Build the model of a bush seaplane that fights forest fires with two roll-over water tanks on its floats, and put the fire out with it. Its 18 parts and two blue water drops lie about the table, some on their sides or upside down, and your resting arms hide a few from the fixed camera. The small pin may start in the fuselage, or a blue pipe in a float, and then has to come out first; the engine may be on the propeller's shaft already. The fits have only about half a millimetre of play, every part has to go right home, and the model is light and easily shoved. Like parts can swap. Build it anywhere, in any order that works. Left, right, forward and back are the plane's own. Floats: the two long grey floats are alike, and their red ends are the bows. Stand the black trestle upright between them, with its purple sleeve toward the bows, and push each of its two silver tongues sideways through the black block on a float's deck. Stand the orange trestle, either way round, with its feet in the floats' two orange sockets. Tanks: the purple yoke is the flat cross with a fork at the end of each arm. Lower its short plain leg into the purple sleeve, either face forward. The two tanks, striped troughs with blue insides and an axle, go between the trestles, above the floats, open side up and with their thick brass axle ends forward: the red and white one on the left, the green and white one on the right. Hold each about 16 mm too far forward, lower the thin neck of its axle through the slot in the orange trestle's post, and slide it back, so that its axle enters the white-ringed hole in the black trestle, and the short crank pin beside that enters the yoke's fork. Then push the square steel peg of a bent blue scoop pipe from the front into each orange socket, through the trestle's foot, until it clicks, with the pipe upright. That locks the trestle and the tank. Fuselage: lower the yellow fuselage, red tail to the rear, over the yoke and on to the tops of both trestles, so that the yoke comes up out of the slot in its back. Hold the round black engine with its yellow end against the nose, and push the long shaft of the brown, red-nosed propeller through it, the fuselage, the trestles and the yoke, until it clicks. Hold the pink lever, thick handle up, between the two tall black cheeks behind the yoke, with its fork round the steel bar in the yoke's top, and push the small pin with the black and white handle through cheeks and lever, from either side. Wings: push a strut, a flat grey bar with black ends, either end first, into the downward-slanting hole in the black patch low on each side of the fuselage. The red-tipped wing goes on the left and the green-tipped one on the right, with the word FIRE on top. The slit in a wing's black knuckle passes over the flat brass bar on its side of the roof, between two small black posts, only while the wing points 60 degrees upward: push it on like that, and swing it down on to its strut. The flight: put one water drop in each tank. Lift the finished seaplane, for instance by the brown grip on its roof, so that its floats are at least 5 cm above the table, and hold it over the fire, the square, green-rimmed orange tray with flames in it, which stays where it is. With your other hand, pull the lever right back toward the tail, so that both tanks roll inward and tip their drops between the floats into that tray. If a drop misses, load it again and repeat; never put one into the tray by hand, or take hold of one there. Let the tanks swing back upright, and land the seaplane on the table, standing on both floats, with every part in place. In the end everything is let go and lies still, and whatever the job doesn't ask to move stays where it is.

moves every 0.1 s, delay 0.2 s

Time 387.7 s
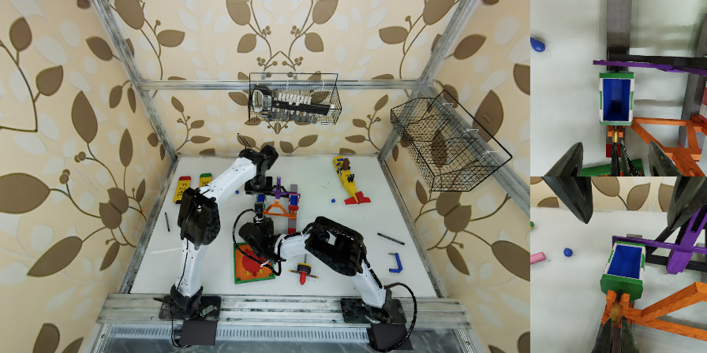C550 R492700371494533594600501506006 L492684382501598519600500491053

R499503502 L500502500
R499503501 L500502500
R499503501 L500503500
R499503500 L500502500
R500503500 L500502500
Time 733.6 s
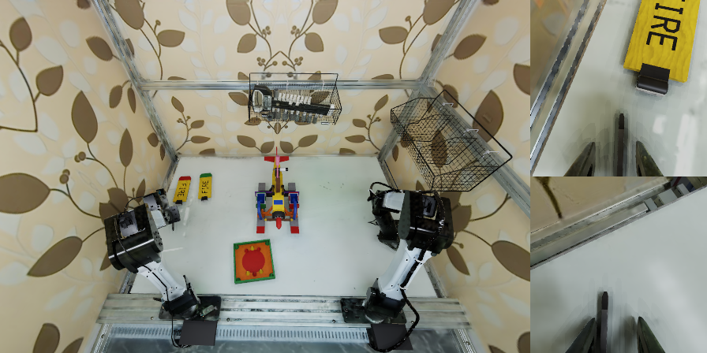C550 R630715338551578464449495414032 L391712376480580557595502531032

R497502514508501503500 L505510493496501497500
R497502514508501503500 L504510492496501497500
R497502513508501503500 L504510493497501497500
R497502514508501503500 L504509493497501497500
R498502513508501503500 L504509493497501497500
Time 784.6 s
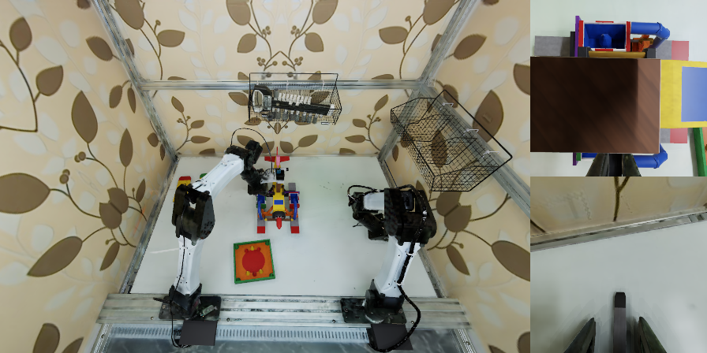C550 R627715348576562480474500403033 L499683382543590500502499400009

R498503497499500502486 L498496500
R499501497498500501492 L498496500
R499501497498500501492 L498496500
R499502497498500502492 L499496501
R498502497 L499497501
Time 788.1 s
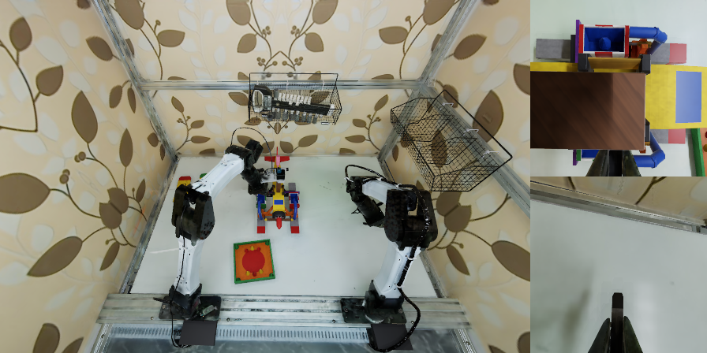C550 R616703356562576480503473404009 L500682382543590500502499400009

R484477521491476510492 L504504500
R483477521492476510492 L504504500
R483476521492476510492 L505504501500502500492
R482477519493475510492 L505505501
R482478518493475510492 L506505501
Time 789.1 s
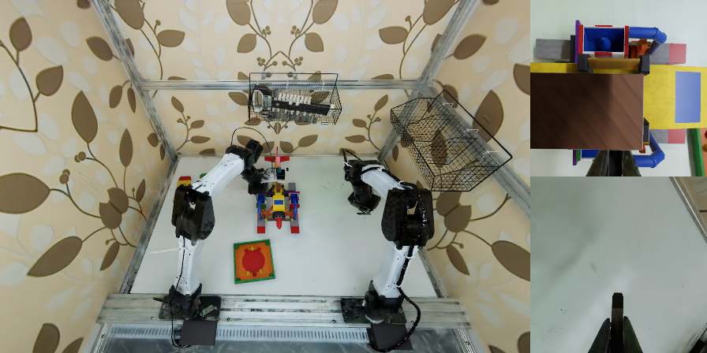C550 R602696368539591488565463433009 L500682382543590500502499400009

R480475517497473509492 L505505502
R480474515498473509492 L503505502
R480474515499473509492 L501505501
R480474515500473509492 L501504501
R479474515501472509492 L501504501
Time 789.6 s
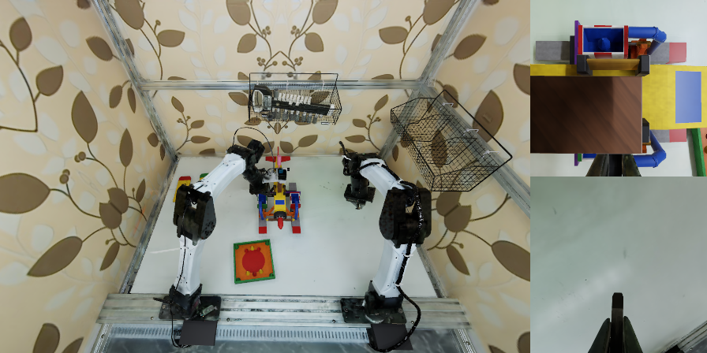C550 R595693372529595490585470457009 L501682382543590500501500400009

R478476514501472509492 L500504501
R477478514502472509492 L501504501
R476481513502472509492 L501504501
R476482513503472509492 L501504501
R475482513504472509492 L501504501
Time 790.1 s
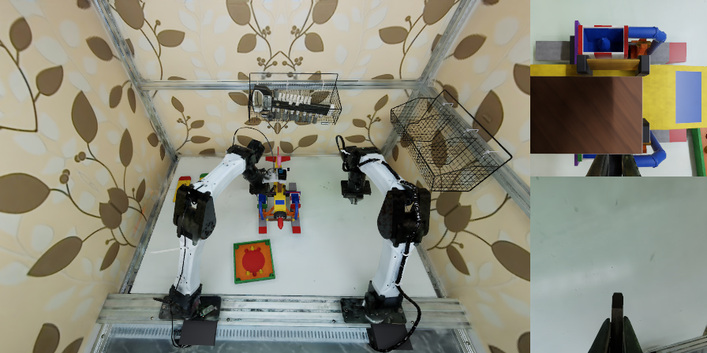C550 R587689375515599493598484490009 L501682382543590500501500400009

R475481514505472509492 L500504501
R475481514506472509492 L500504501
R474480513506472509492 L500503500
R474480512507472509492 L500503500
R473480512507472509492 L500503500
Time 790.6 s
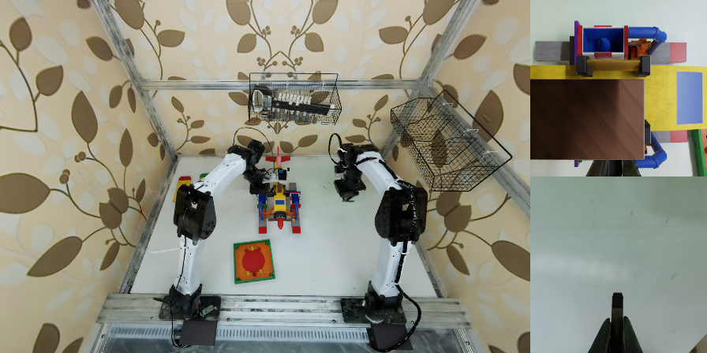C550 R578688377504600495598498522009 L501682382543590500500500400009

R473479512508472509492 L500503500
R473479512508472510492 L500503500
R473478511509472510492 L500503500
R473478511509472510492 L500503500
R473477510510472510492 L500503500
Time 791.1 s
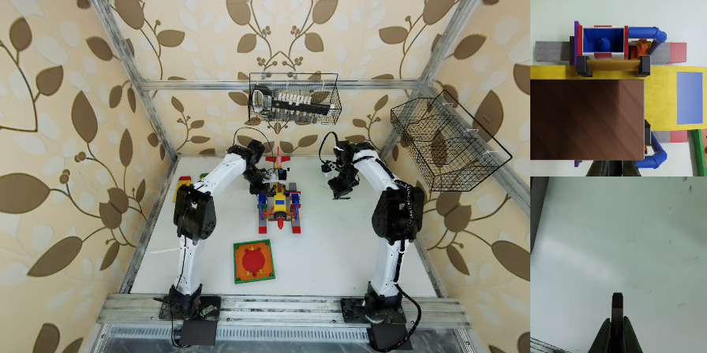C550 R570686379493600496587508549009 L502682382543590500500500400009

R472477509511472510492 L500503500
R472477508511472510492 L499502500
R471476508512472511492 L499501499
R471475509513472511492 L499501499
R471475508513473511492 L498501499
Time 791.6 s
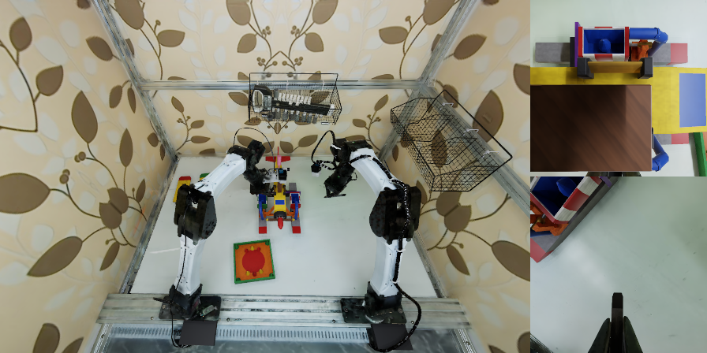C550 R561684381480598497563515576009 L502683382544590500500500400009

R471474508513473511492 L498501499
R471474507514473511492 L499501499
R471474505514473511492 L498501499
R473474504514475511492 L498501499
R478475505512480509492 L498501499
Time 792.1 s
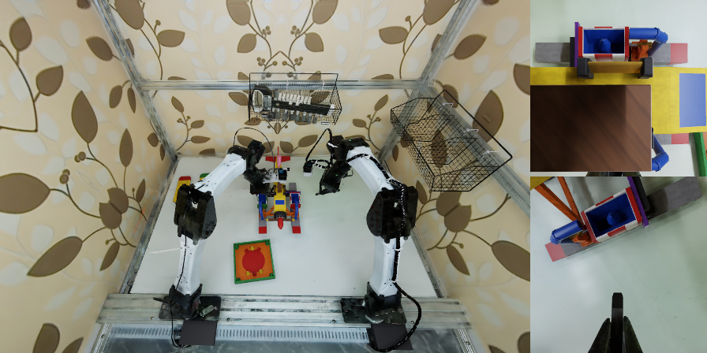C550 R553681381468595497534514593009 L502683382544590500500500400009

R480476505511483508492 L498501499
R482478504511485507492 L499501499
R483479502510487507492 L498501499
R483478502510487507492 L499501499
R486479503509490506492 L499501499
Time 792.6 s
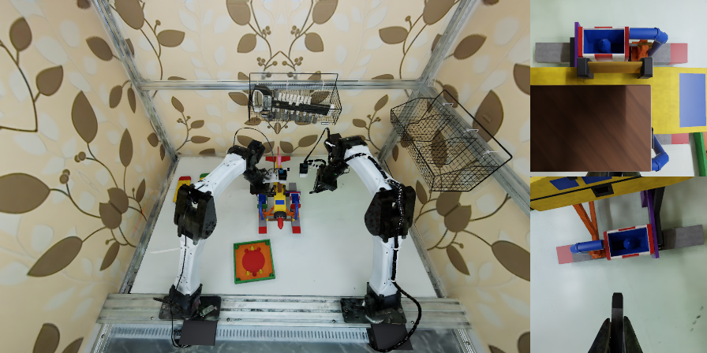C550 R548678382461592496515510598009 L502683382544590500500500400009

R485478504510491505492 L499501499
R485479504510491505492 L499501499
R487480503509492505492 L498501499
R489480504508494504492 L498501499
R491481505507497503492 L499501499
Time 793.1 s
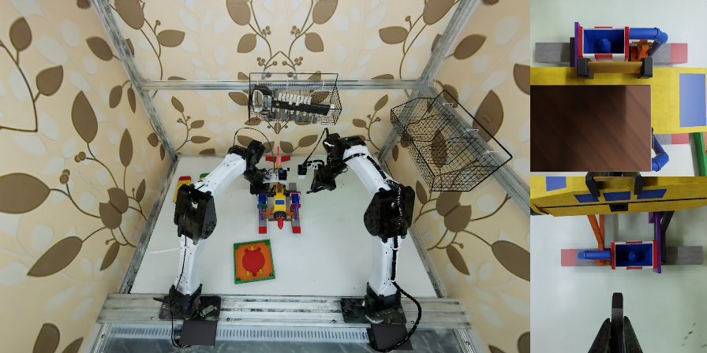C550 R544677381457590495503506600009 L502683382544590500500500400009

R492481505507498503492 L498501499
R493482504506499502492 L498501499
R493482504506499502492 L499501499
R493482504506499502492 L498501499
R493483504506499502492
R493483504506499502492 L499501499
R493483504506499502492 L498501499
R493483504506499502492 L498501499
R493483504506499502492 L498501499
R494484503505499502492 L498501499
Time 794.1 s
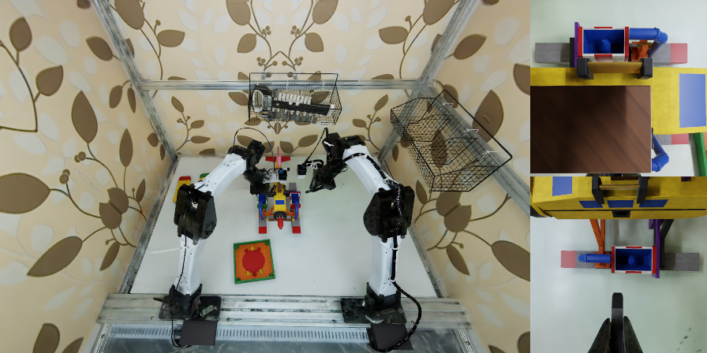C550 R544676382456590496501505600009 L502683382544590500500500400009

R496487502504499501492 L498501499
R499491501 L498501500
R500493499 L498500500
R500495499 L498500500
R500495499 L498500500
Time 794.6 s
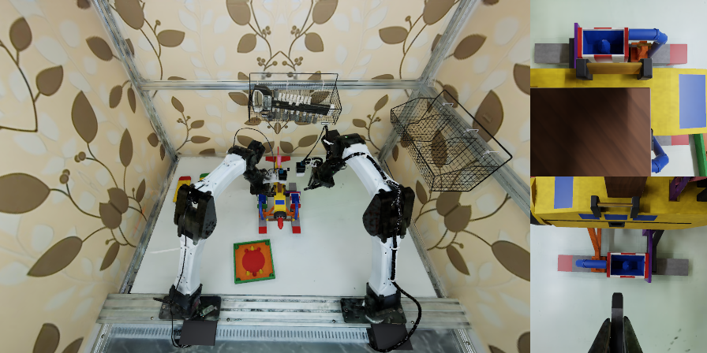C550 R542674383455589499500501600009 L502683382544590500500500400009

R501495499 L498500500
R501495499 L498500500
R501495499 L498500500
R501495499 L498500499
R501495499
R500495499
R500495499
R500495499
R500495500
R500495499 L499500499
R500495500 L499500500
R500495500 L500500500
R500495500
R500495499 L501499501500500500492
R500496499
R500496499 L501499501
R501496499 L502499501
R501496499 L503500502500501499492
R500496499 L503500501
R501496499 L504500502
R501496499 L505500501
R501496499 L505501502
R500496499 L505500501
R501496499 L506500501
R501496499 L505500501
R500496499 L505500502
R500496499 L505500502
R501496499 L505500502
R500496499 L504500501
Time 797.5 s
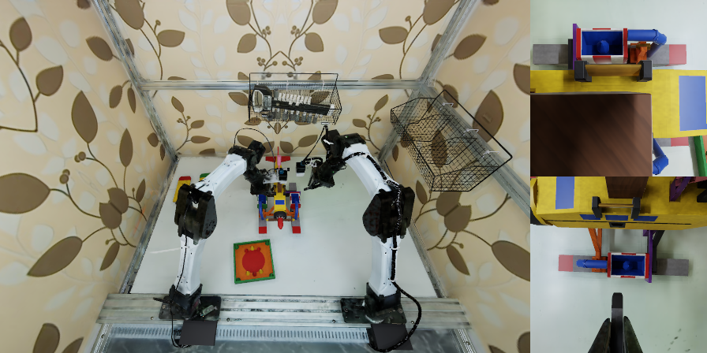C550 R542673383455589499500501600009 L503683382544590499499499400009

R500496499 L504499501
R501496499 L503499501
R501496499 L503499501
R500496499 L503499501
R500496499 L503499501
R500496499 L502499501
R501496499 L502499501
R500496499 L502499501
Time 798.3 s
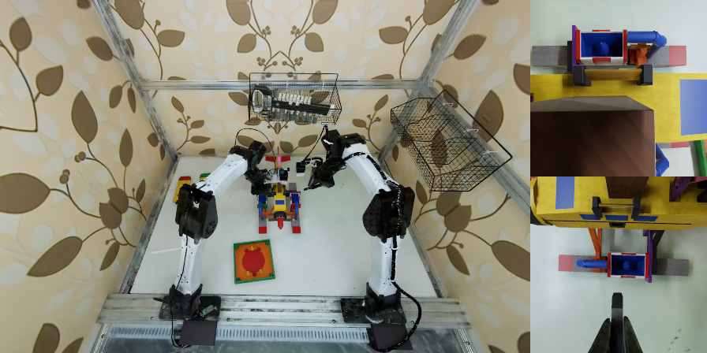C550 R542673383455589499500501600009 L503683382544590498499499400009

R501496499 L502499501
R501496499 L502499501
R501496499 L502499501
R501496499 L502499501
R501496499 L502499501
R500496499 L503500501
R500497499 L503500501
R501498500 L504500501
R500499500 L504500501
L504500501
L503500501
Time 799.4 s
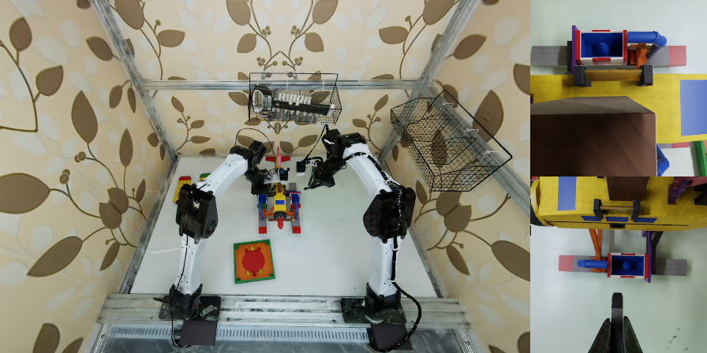C550 R542672383455589499499500600009 L503683382544590498499499400009

L503500501
L503500501
L503501501
L503501501
L503500501
L502501501
L502501501
L502501501
L502501501
L502501501
L502501501
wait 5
L500501500500501500514
L499501500500501500509
L497498499499501501507
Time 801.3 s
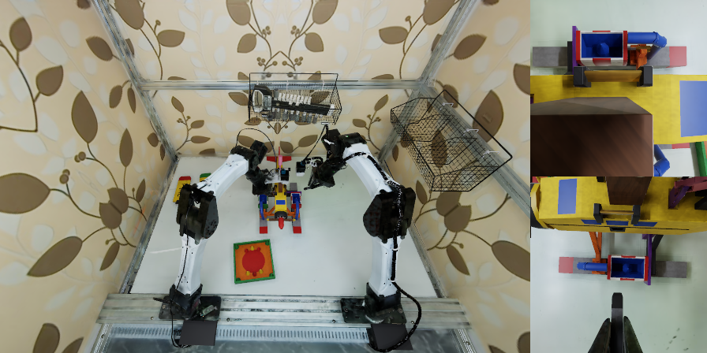C550 R542672383455589499499500600009 L504683382545590499499499400010

L490496497497500502500
L484487496497500502500
L479478495497500502500
L474467490497500502524
L468460487497500502524
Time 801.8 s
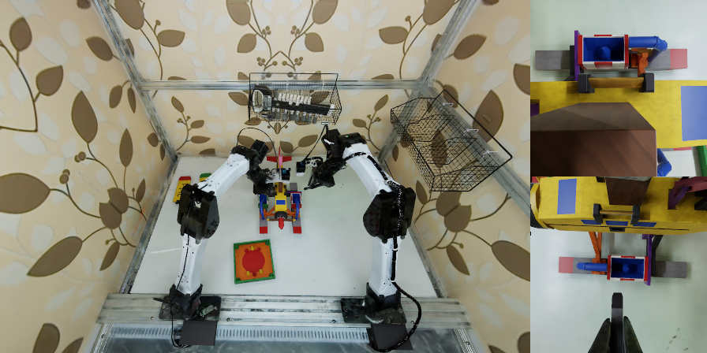C550 R542672383455589499499500600009 L505682382545589499498500400018

L469467485496499502513
L467464478497498502513
L466459472498497502513
L468460473499497502508
L465470483499491503500
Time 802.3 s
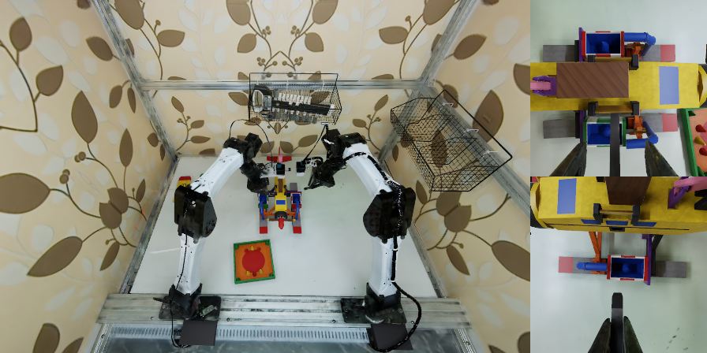C550 R542672383455589499499500600009 L499672381545589498499499400054

R500500501500501501492 L462485494497486504500
R497501502501502501492 L459501509495479506506
R494502503501504501492 L457508521495474507506
R494504503501504501492 L465506519497479507500
R488510502500506501492 L465511521496478507500
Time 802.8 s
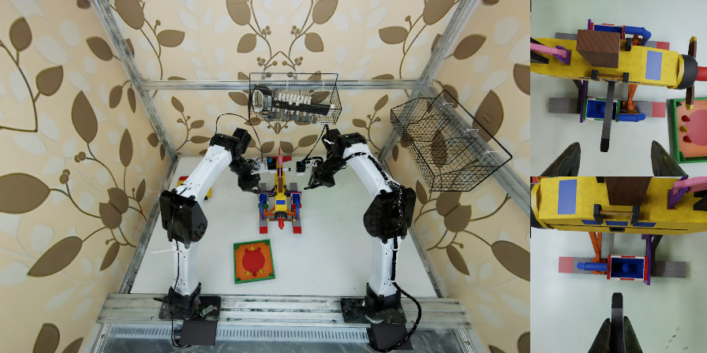C550 R542672382455589500500500600009 L491666380545589503510498401059

R483515502500508502492 L463516524495476507500
R485514502500508501492 L467516520495480507500
R484513503501508502492 L463516523496478507507
R484512504501508502492 L461515525497476507507
R488511504501506501492 L465510521498480506500
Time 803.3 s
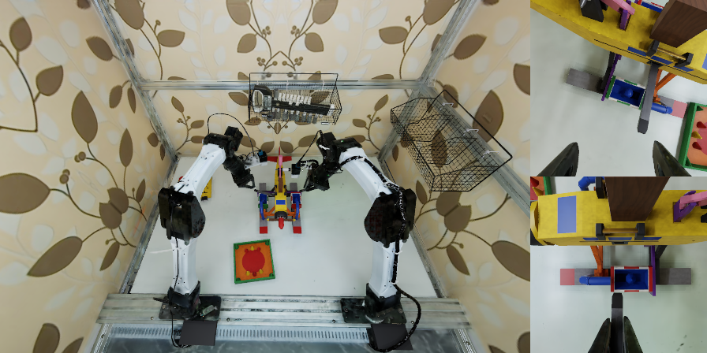C550 R537674381454589502505500600009 L483670389540591511534496406062

R489511504500504501492 L461513523497477506500
R491510503 L458514524497476506500
R494510502 L463511520498479506500
R494511502 L460511522498478506506
R494509503500500500492 L457511523499476506506
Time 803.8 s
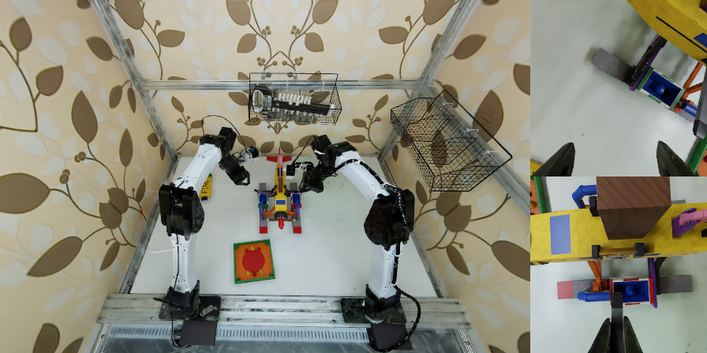C550 R533676380454588505509500600009 L475676398534592517555495417067

R496509503 L462508519499480505500
R496510503 L457511519498477505500
R495510503 L454512520498475505500
R496510504 L460509517499479505500
R495511504499500500492 L456510518499477506506
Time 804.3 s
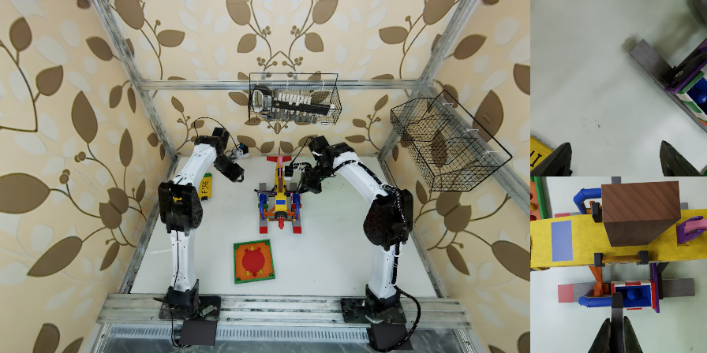C550 R531676380454588505509499600009 L465681405528593522573495432072

R496511504 L453510519499476506506
R496512505 L459508515499479505500
R496512505 L454510515499477505500
R495512505 L450512515499475505500
R495512505499500500492 L457509512499479505500
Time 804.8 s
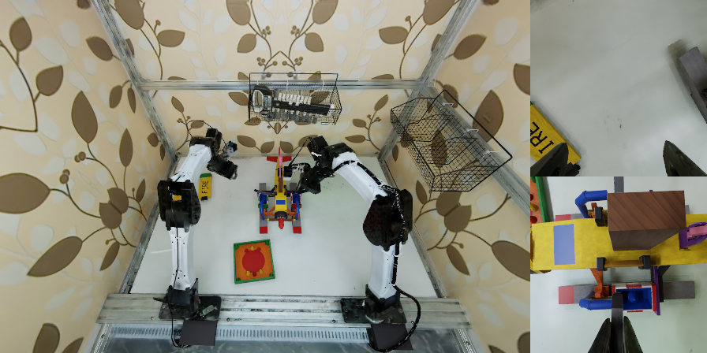C550 R530676380454588504508499600009 L454686413520594528588495453078

R495513506 L452511513499477505507
R495513506 L449511513500475505507
R495513507 L456507511501479505500
R495514507 L451509511501477505500
R495514507498500499492 L448511510500476505500
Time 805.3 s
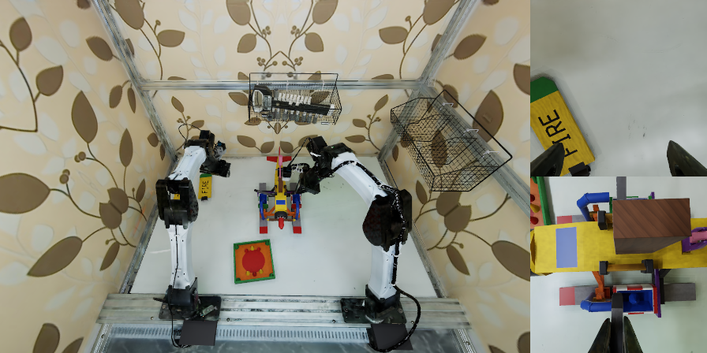C550 R529676379453588504507499600009 L443692418512594532597496475084

R495514507 L455511507499479505500
R496515507 L453513507499479505500
R497518504497500499492 L454510506500480505500
R498519504496500499492 L457507507501481504500
R498518504496500499492 L460509505501484505500
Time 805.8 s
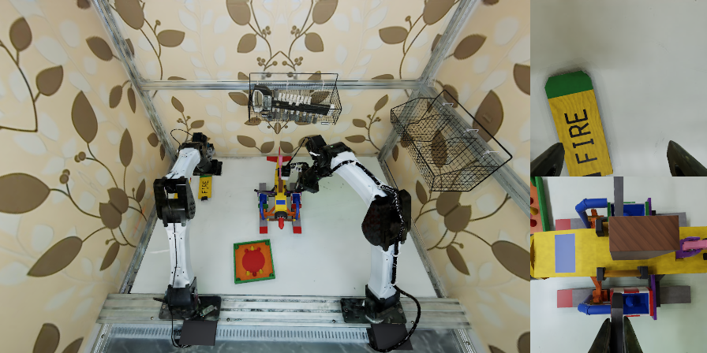C550 R528675380453588505507497600009 L432697422505594534600496496084

R498518504497500499492 L466510504500487505500
R498518503497500499492 L471511502500490505500
R498517503497500499492 L474512500499492505500
R499517503497500499492 L475511498498493505500
R498517503497500499492 L476513495497494505500
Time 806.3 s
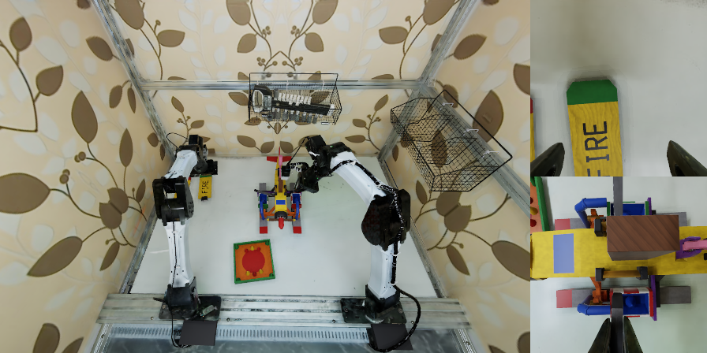C550 R528675380453588505507498600009 L427700426502593536600496507084

R498517503497500499492 L477515492496494504500
R498517503497500499492 L479515491495495504500
R498517503497500499492 L479515491495495504500
R498517503497500499492 L480513491495495504500
R499516503497500499492 L480509491496496504500
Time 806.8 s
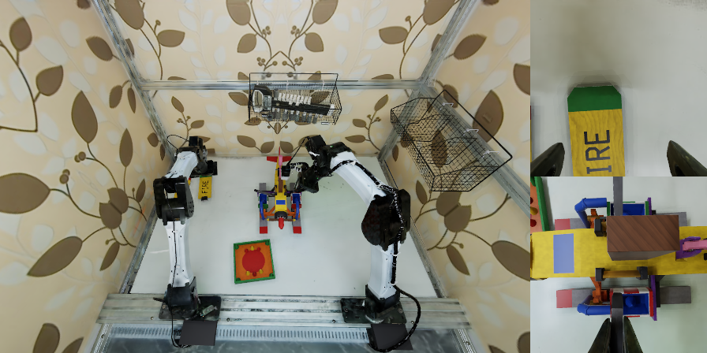C550 R528675380453588505507498600009 L426703427501593537600496508084

R499512502 L480506491496496505500
R499506502 L480506491496496505500
R500502501 L480505491496496505500
R500502501 L480505491496496505500
R500502501 L480505491496496505500
